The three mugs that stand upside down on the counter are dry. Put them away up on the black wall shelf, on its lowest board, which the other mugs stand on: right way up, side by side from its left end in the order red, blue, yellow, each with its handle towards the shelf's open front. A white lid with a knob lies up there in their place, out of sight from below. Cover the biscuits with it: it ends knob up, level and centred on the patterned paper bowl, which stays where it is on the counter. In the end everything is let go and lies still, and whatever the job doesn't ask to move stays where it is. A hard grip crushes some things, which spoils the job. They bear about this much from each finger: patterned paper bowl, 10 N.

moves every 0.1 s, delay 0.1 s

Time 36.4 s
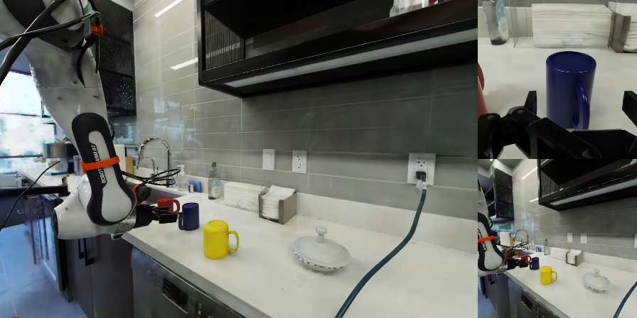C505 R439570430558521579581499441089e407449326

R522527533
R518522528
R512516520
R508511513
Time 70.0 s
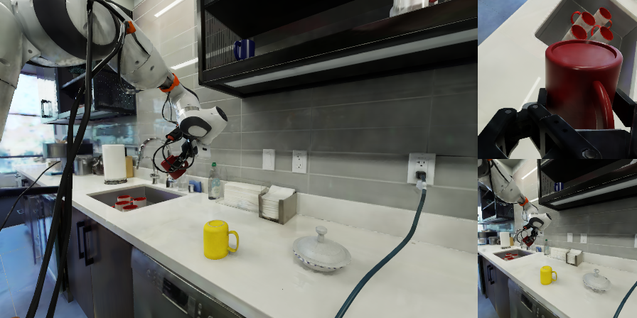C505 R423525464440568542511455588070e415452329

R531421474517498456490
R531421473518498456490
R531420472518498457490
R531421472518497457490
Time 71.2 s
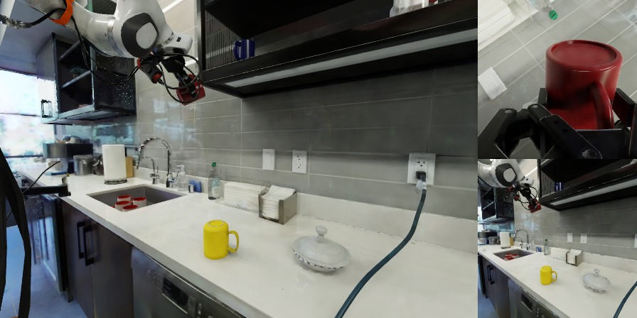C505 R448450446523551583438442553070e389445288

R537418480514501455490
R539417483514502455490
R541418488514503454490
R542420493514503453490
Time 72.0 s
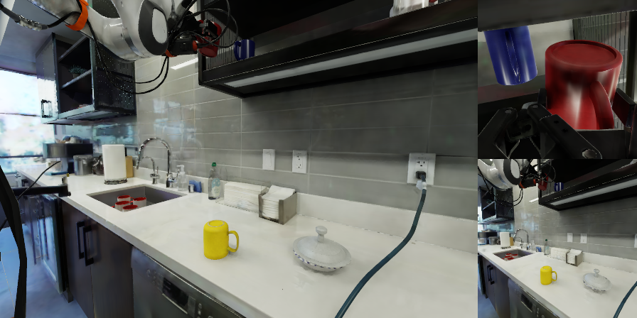C505 R470407437545491589411489544070e395445290

R533499581500500488490
R528499576500500491490
R522498562500500492490
R518499549501500492490
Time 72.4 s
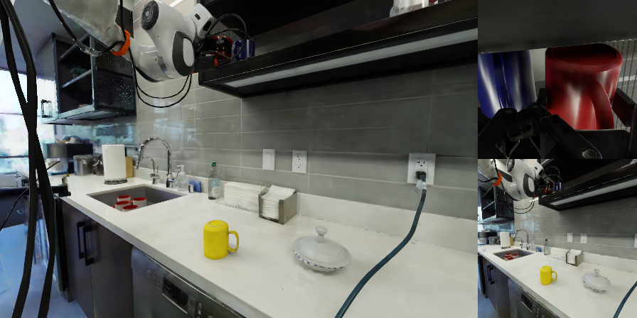C505 R480411455545487589411495544070e406445307

R513502535501500493490
R509504526501500495490
R505505519500500496490
R502504514500500496490
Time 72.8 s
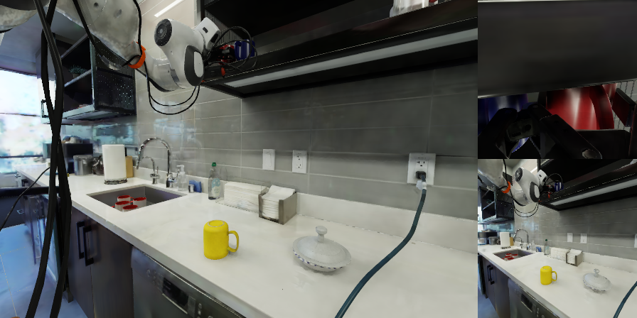C505 R483414463545485588411497545070e410447316

R501506512499500496490
R501509512499500497490
R502508511498500497490
R502508511498500497490
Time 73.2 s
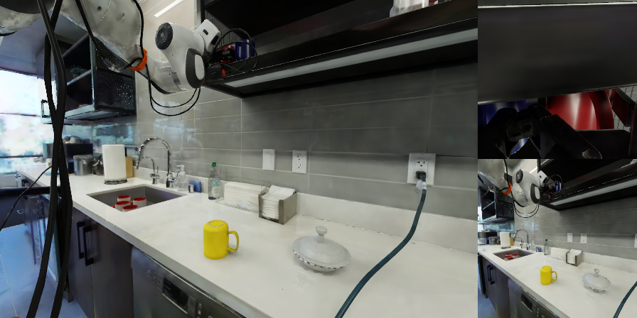C505 R483414464544483588411497545070e410447318

R502508511498500497490
R502508511498500497490
R502508511498500497490
R502508511497500497490
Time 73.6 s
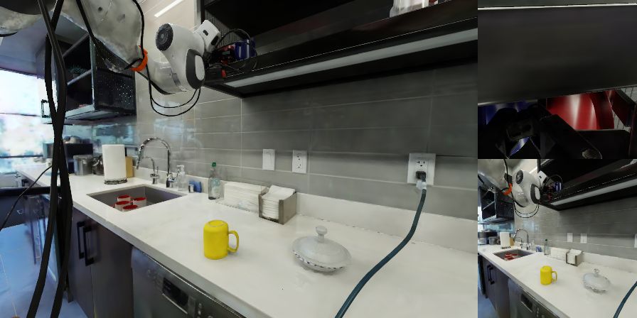C505 R483414464544483588411497545070e410447318

R502508511497500498490
R502508510497500498490
R502508509
R501507507
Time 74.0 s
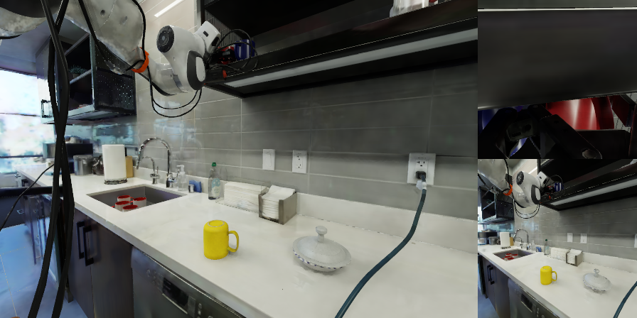C505 R483414465544482588411499545070e411447319

R501507505
R501507503
R500507502
R500507502
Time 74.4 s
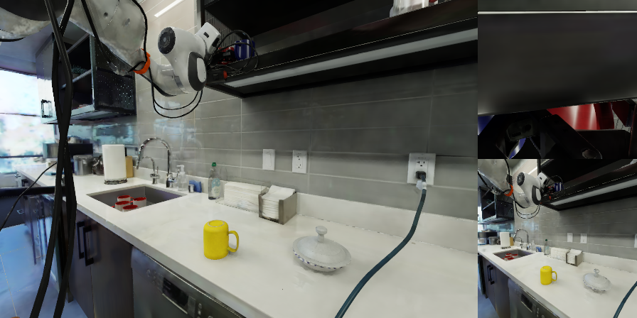C505 R484415466544482588411500545070e411448320

R500507502
R500504502498500501514
R500500502498500501513
R495499491498500501513
R489495478499500500508
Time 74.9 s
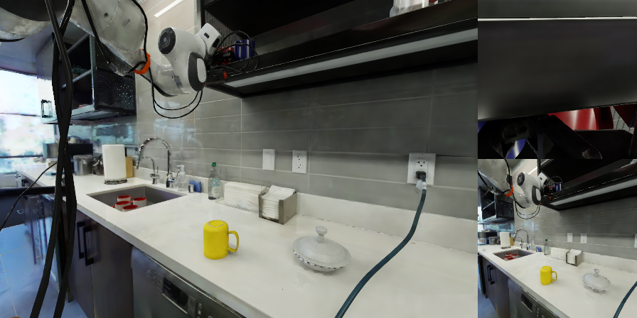C505 R484416467544483588410500545083e411447319

R480489457
R471487438
R461497421495499506500
R454509411491498511500
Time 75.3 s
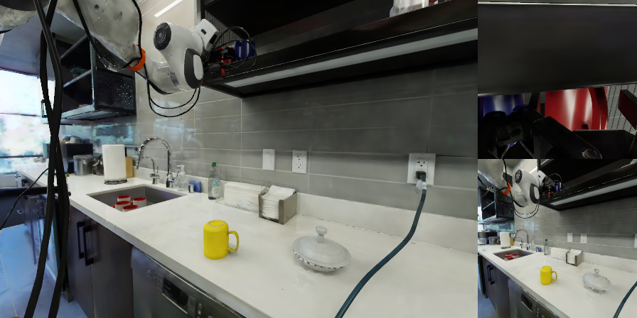C505 R481414461544483588411501545083e408446314

R460541417484499519500
R468567425479500525500
R480588437477502528500
R490597447477504529500
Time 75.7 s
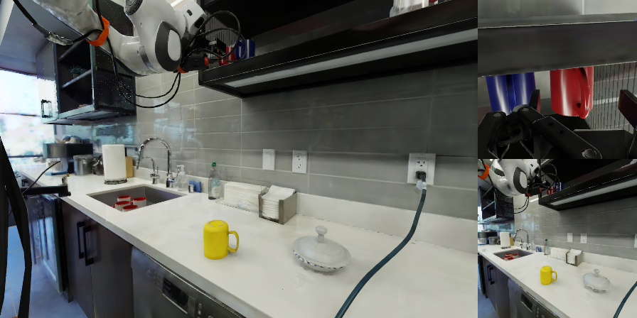C505 R474423443544504590411493544083e399444293

R498598455478507528500
R502596460479508527500
R503593463480510526500
R503590465481511526500
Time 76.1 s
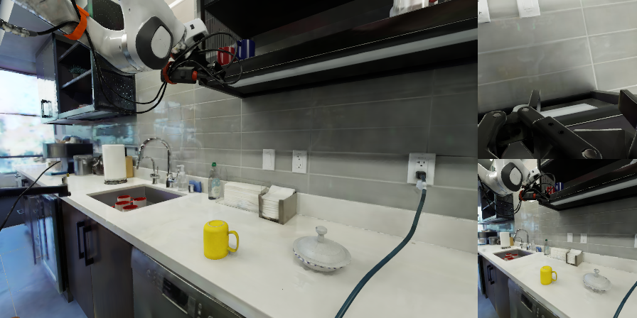C505 R475453433543539582417482552083e392446283

R502588465481512525500
R501586465481513524500
R500585466481514523500
R501585467481515523500
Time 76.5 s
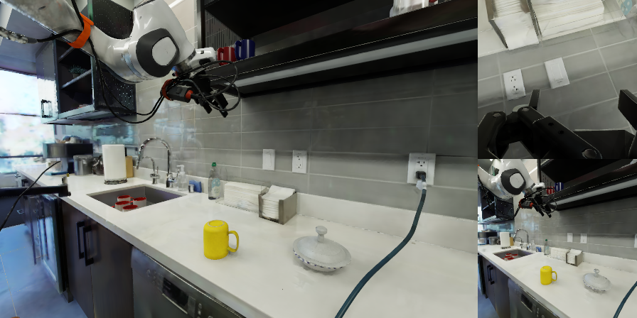C505 R478481424537566565428476565083e390446285

R501585467481516522500
R502585467480517521500
R502584466479517520500
R502582466479517520500
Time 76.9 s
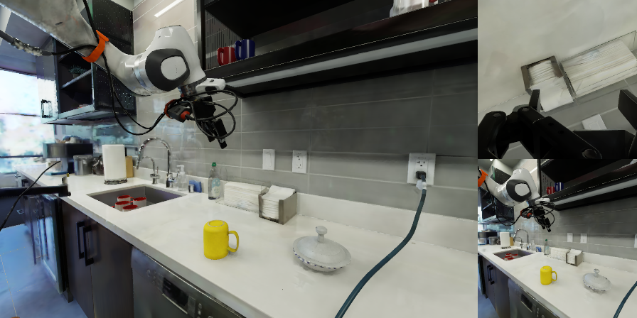C505 R478509415527586544444477579083e391445290

R502577467479517518500
R502572468480516517500
R501562472482515514500
R501553476484514513500
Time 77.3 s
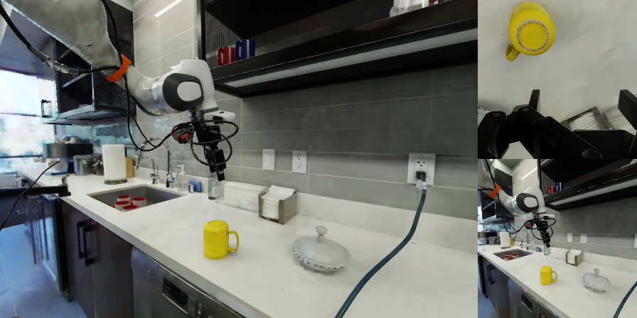C505 R478535405513597521460486590083e398444299

R501542480486513510500
R501535483488512509500
R501525486490510506500
R501518489492508505500
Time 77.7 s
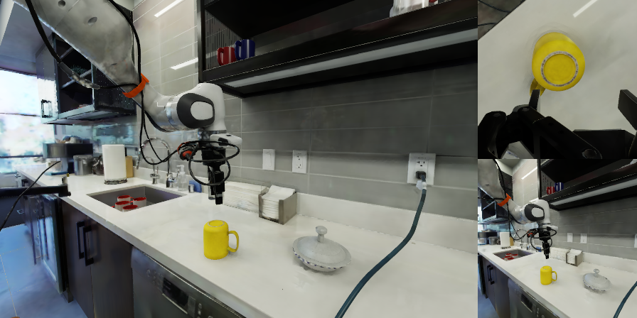C505 R478553398502600504471496596083e405445307

R501507493494506503500
R501499496497504501500
R501493498498504500500
R501491498499503499500
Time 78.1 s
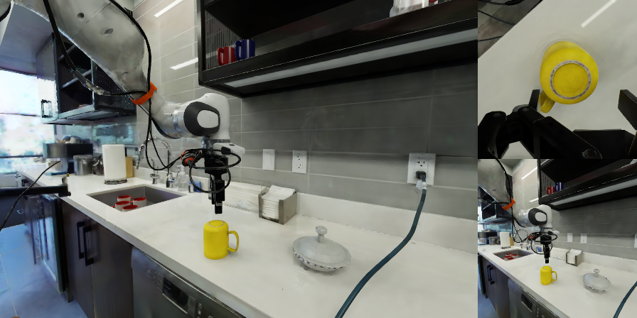C505 R478557396499600500474499596083e408445310

R500490498499503499500
R500491498499503499500
R500492498
R500494498
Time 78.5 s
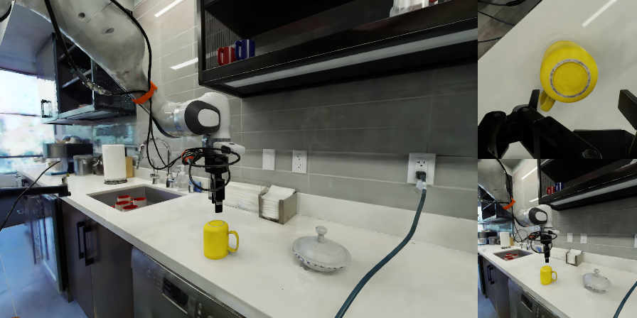C505 R479556397499600500475500597083e408445310

R499496497
R499497498
R499499498
hold
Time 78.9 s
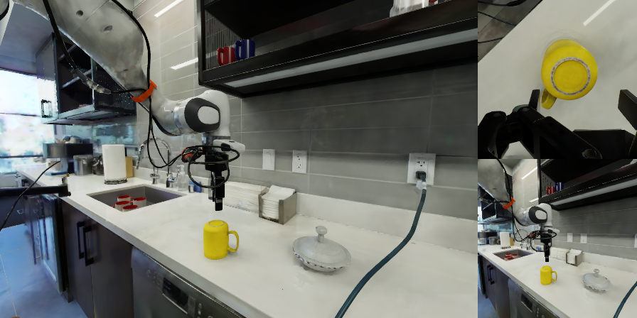C505 R479554396500600499477501597083e408445310

R499501499
R499502499
R499502499
R499502499
R499502499
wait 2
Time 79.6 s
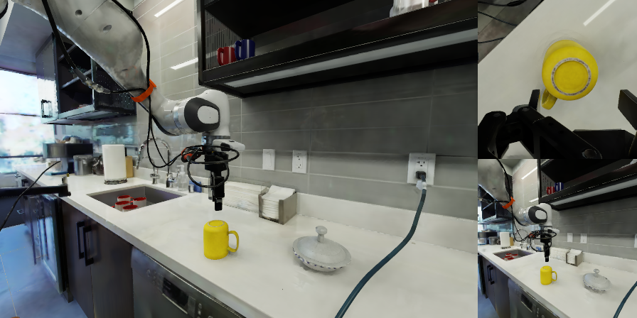C505 R479554396500600499477501597083e407445309

hold
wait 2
R501508500501500499506
R501518500501500499506
R502531501501500499505
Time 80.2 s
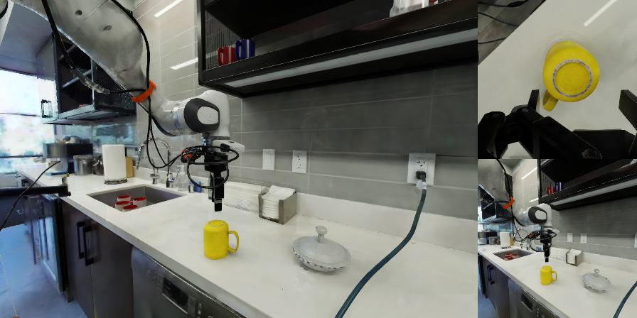C505 R478555396499600499477501597087e408445310

R503541502
R504546503
R504547504
R505542505
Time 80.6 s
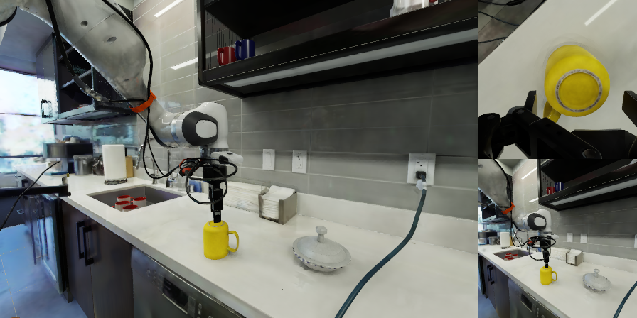C505 R478565395500600499476501597089e410446311

R505538505
R505530505
R505525505
R505517505
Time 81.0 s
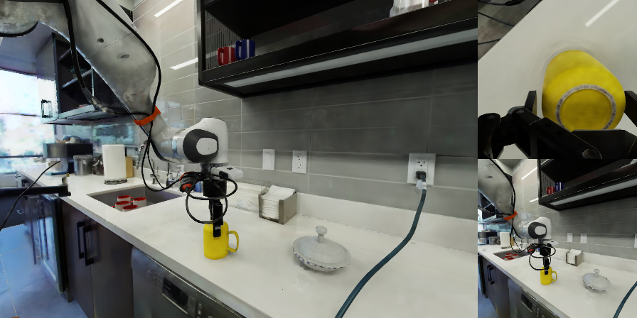C505 R477575395500600499476501597089e414447315

R506511504
R505507504
R505505504
R505504504
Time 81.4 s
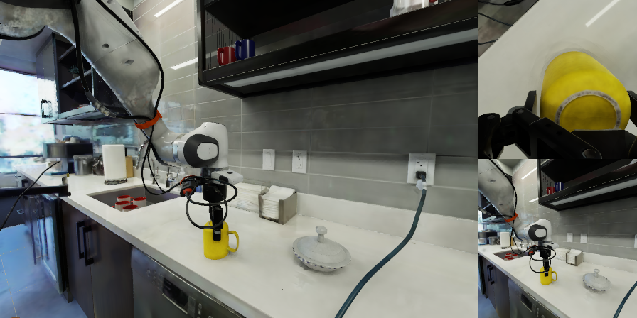C505 R477577395500600499476501597089e415448317

R505504504
R505504503
R504504502
R503502502
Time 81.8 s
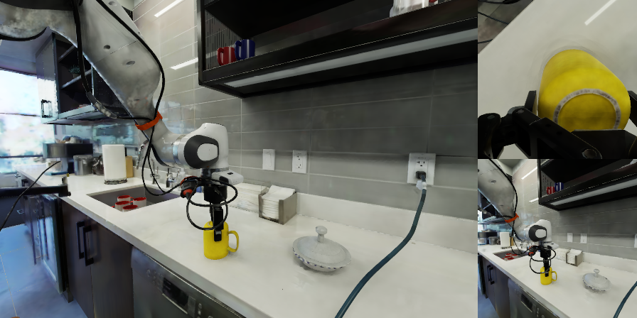C505 R478578396500600500476500597089e416448317

R502501502
R502499502
R501498502
R501498501
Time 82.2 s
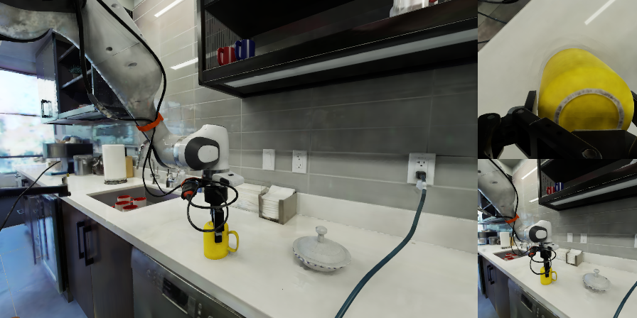C505 R479579396500600500477500597089e416448318

hold
hold
hold
hold
R499500500499499501460
